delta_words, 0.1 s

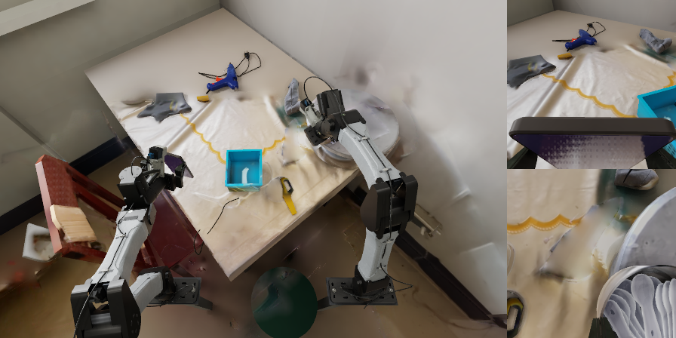R 193 764 591, -14 85 51, 84 -17 51, 3. L -286 743 464, 25 31 92, 96 3 -27, 85. Camera 960, -2 86 50, 100 3 0

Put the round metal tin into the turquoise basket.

R down 6 tipnear 1 close 3 L tipaway 0 close 15
